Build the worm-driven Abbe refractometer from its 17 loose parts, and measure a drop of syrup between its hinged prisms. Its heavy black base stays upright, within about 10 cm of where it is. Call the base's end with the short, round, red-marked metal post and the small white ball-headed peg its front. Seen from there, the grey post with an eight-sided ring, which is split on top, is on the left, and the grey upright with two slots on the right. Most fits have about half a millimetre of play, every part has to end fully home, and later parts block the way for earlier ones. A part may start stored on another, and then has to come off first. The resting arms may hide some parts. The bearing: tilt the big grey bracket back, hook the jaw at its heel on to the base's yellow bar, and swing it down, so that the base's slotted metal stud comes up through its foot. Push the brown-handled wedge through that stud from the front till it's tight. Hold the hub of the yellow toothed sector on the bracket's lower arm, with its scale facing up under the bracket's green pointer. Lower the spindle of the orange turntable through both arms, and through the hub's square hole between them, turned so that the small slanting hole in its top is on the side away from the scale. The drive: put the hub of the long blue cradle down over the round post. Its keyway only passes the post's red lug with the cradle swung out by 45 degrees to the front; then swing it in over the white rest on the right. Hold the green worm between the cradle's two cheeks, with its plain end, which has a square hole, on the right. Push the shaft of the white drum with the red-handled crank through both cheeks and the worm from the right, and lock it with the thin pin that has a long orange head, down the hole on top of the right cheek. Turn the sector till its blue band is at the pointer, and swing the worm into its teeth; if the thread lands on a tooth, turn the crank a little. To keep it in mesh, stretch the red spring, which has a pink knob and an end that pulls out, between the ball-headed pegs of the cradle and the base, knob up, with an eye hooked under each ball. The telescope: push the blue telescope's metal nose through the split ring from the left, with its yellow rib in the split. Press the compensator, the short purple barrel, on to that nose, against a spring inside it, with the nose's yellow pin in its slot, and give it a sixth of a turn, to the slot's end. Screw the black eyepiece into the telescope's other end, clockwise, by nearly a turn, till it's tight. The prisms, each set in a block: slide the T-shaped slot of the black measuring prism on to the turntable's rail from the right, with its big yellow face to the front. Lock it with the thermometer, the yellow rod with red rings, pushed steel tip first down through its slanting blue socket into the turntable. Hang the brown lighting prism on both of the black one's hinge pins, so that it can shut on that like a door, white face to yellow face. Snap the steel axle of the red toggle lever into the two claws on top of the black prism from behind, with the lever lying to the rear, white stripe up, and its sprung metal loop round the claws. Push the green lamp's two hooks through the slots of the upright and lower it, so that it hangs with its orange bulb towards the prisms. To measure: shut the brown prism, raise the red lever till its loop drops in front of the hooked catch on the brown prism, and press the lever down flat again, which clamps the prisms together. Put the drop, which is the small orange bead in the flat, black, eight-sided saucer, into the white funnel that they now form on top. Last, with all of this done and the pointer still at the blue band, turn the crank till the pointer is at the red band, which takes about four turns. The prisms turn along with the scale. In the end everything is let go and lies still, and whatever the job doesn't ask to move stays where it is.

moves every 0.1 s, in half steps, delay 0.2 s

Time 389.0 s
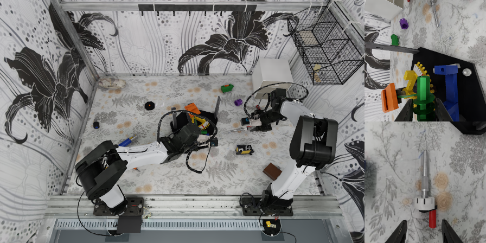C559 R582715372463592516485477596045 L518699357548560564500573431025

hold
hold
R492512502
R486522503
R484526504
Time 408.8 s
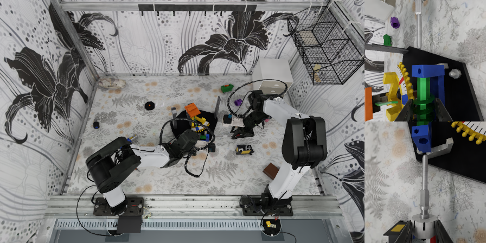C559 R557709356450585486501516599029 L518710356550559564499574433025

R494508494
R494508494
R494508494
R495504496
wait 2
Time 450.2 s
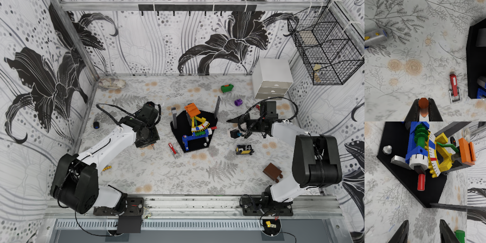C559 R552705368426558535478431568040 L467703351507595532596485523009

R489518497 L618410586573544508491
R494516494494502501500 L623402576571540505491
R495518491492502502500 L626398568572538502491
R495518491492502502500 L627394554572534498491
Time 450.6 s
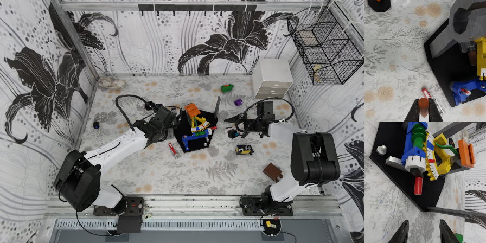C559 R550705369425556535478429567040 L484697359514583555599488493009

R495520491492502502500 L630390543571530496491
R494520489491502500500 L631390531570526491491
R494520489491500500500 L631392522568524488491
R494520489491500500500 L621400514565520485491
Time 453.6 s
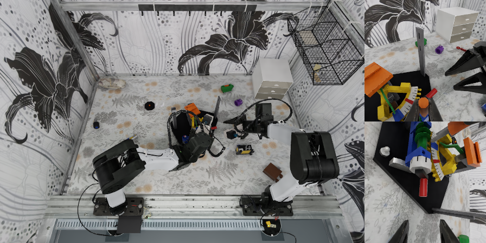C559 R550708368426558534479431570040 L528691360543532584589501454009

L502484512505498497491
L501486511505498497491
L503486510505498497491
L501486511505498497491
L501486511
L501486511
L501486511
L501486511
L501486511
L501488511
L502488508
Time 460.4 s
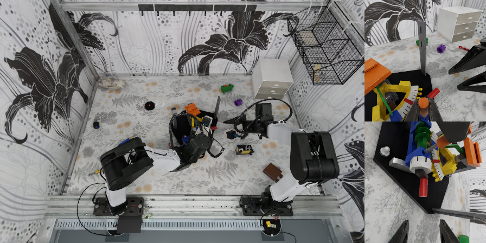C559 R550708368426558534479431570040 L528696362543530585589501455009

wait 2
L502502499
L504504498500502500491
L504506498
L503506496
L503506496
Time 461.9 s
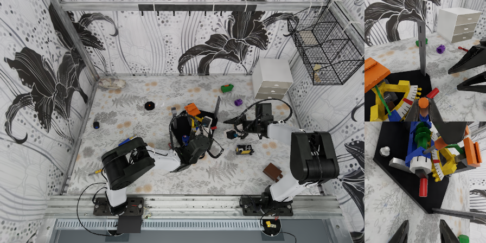C559 R550708368426558534479431570040 L528697362543529585589500455009

hold
L502508499
L500514500
L500518500
L501518502
L499514503
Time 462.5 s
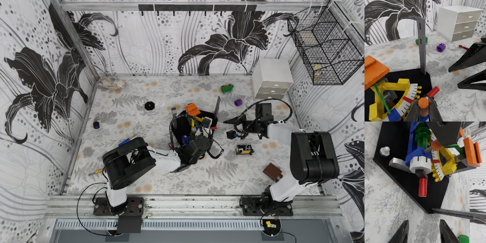C559 R550708368426558534479431570040 L528699362543530585589501455009

L499514503
L499512503500498500491
L499514503
L498508505
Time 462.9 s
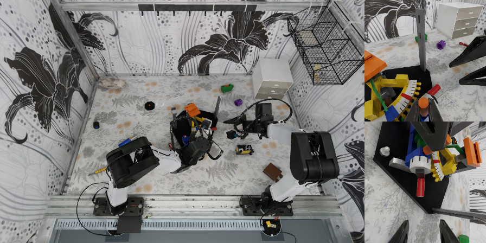C559 R550708368426558534479431570040 L528702361543531585589501455009

L497504504
L497504504
L497504504
L497504504
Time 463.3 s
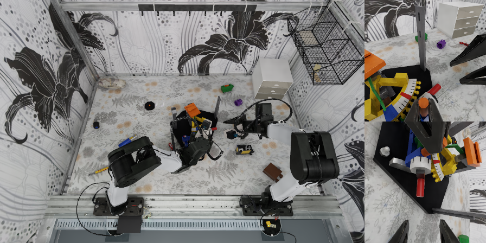C559 R550708368426558534479431570040 L528702362543530585589501455009

L497504504
L497504504
L498504501
L500504500
L500504500
hold
L500504500
L500504500
hold
hold
L502502499
L504500498
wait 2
L500500500500500500514
L500500500500500500511
L500500500500500500508
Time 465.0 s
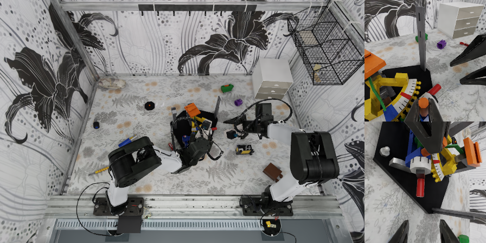C559 R550708368426558534479431570040 L528702362543530585589501455011

L502492499
L503486501
L503486501
L501486502
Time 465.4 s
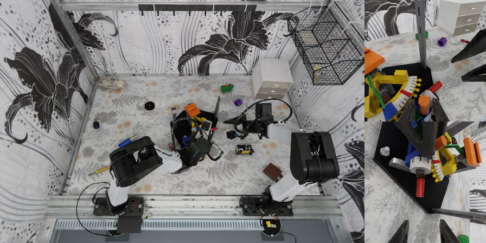C559 R550708368426558534479431570040 L528704362542532585589502455020

L503486501
L496482489
L491478480
L486476474
L491466480503500494500
L492456486506498490500
L492456489506496490500
L490460485505496493500
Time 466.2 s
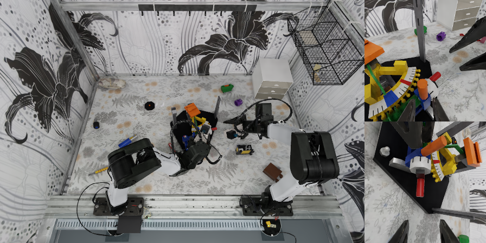C559 R550708368426558534479431570040 L526705358543534584589503454020

L491458484505496493500
L490458485505496493500
L488462486505496493500
L489466492505496493500
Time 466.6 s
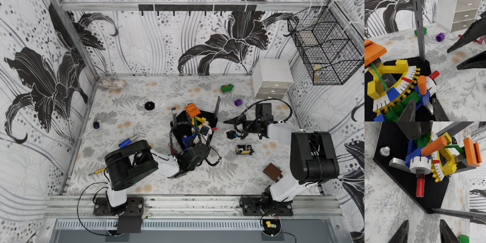C559 R550708368426558534479431570040 L525704355543533584589503454020

L493468495505498493500
L495468498504498491500
L497466499504498491500
L498464501504498491500
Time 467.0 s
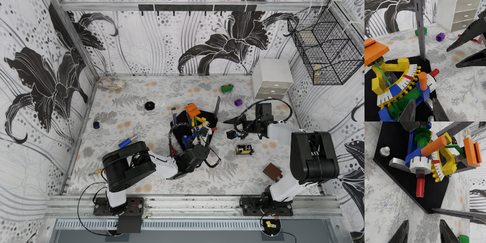C559 R550708368426558534479431570040 L524704354542533584589503454020

L500464500504498491500
L500464500504498491500
L500464500504498491500
L500464500504498491500
L500464500504498491500
L500468500505498493500
L498482501
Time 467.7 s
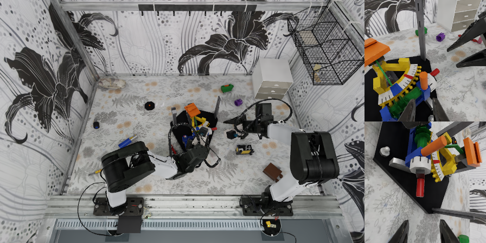C559 R550708368426558534479431570040 L524702354543532585589502454020

L498496501
hold
hold
R525488496491506500500
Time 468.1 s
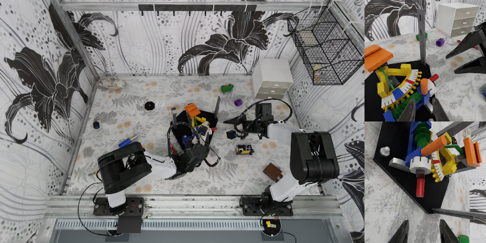C559 R550708368426558534479431570040 L524700354543530585589501455020

R550476491484514500500
R559478500468530499500
R557482512454542500500
R546500518443552499500
R544516517436560499500
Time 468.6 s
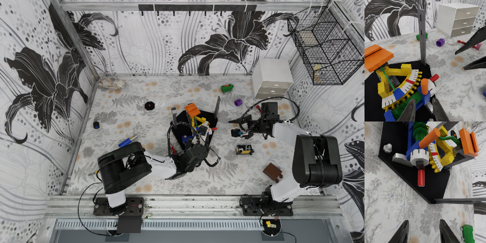C559 R557705368429561536487439578040 L524700354543530585589501455020

R544526517433568498500
R545532519430572497500
R547536520432576496500
R548536522435578494500
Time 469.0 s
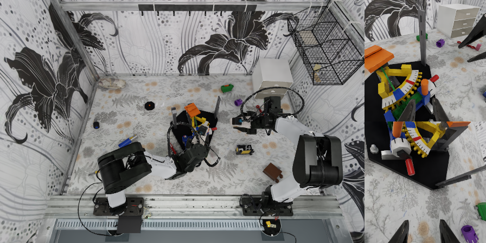C559 R561704371439571536511463592040 L524699354543530585589500455020

R549534519438580495500
R547532520443582495500
R547530520446584493500
R549528519450586491500
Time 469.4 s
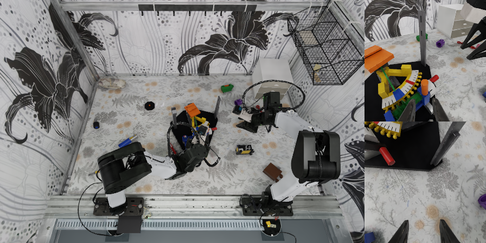C559 R567707374452581534544489589040 L524699354543530585589500455020

R551526518454588491500
R552524517459590491500
R552522517462592489500
R552520517464592488500
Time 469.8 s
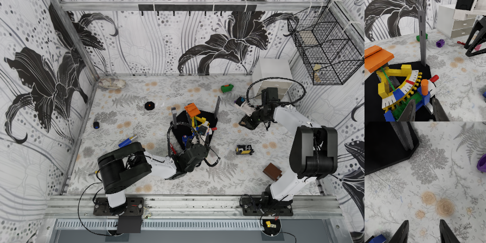C559 R573709376467589531576505565040 L524699354543530585589500455020

R555518518470594487500
R557516517474594485500
R558514514478596485495
R559510516482596483495
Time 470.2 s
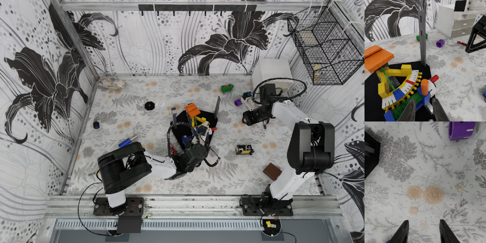C559 R579710378483595528596509527040 L524699354543530585589500455020

R559508516488596482500
R559506516491596480500
R560504513496596480500
R560502515499596478500
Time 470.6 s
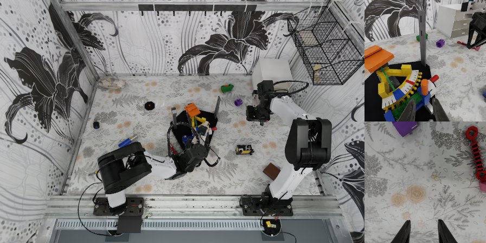C559 R585710380500597524598505483036 L524699354543530585589500455020

R560500515505596477500
R560498515509596475500
R562496514512596473500
R563496516516594471500
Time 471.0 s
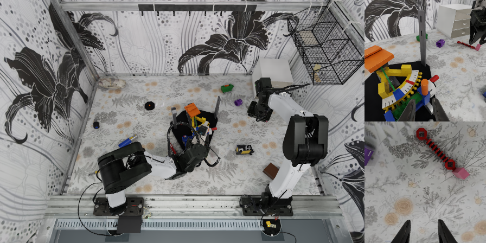C559 R591710382516596521582499443036 L524699354543530585589500455020

R570500516520592471500
R575506516524590469500
R571518514519570472500
R565526515514552476500
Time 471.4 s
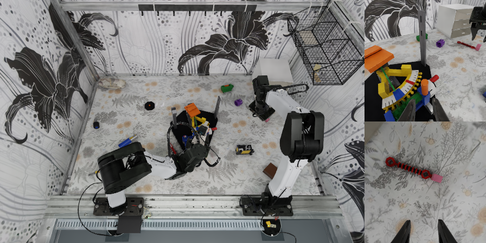C559 R597709384533593518550499414036 L524699354543530585589500455020

R555526513510532481500
R549524514508520482500
R541518512505512484500
R533518507501508486500
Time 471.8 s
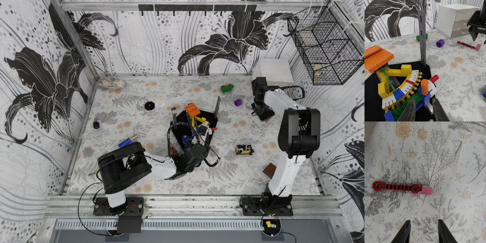C559 R602712386540590517534502406036 L524699354543530585589500455020

R528518501498508488500
R529518498497506486500
R528518496497506486500
R528518496495506487500
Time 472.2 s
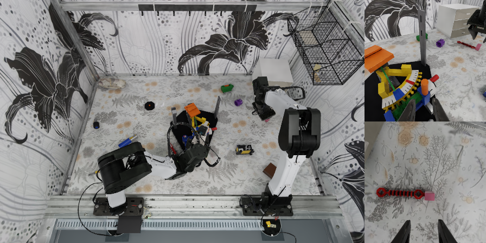C559 R603712387541589518533504406036 L524700354543530585589500455020

R526516497495506487500
R527514499495506487500
R527514499495506487500
R527514499497506486500
R527512499498506488500
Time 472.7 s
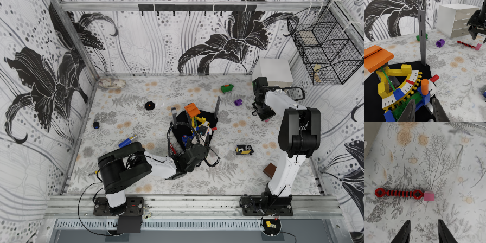C559 R603713387541589518533504406036 L524700354543530585589500455020

R527512499498506488500
R527512499498506488500
R527512499497506486500
R526512497495506487500
R523512497496506489500
R520510498497504490500
R520508498497504490500
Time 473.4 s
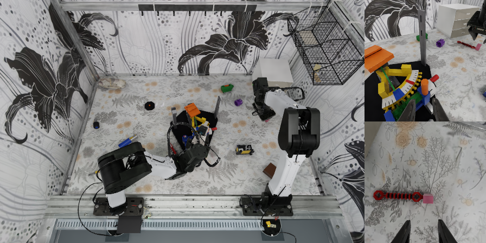C559 R604713387543589517532503405036 L524700354543530585589500455020

R518508499497504490500
R518508499497504490500
R518508499498504492500
R518508499498504492500
R518508499498504492500
R518508499498504492500
R516508500498504492500
R513508500498504492500
R509504500499502494500
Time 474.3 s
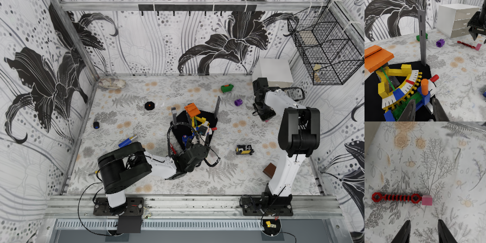C559 R605714386544588516531502405036 L524700354543530585589501455020

R507500501
R505500502
R505500502
R504500500
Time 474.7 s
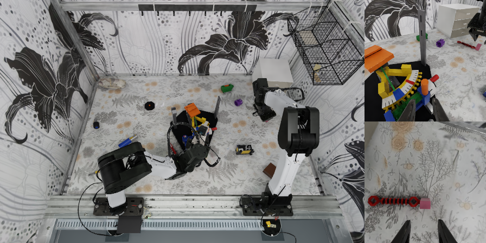C559 R606714386545588516531501405036 L524700354543530585589501455020

R504500500
R504500500
R504500500
R504500500
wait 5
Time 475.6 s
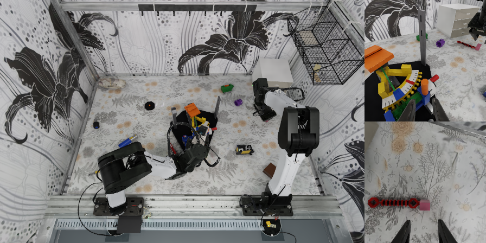C559 R606714386547587516531501405036 L524700354543530585589501455020

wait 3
R506512503
R512522505
R514528504
R513528502
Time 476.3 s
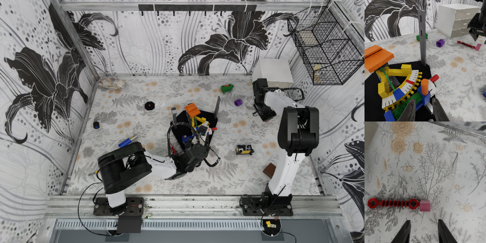C559 R607715387547587516530501405036 L524700354543530585589501455020

R511522503
R510516506
R507512505
R507514505
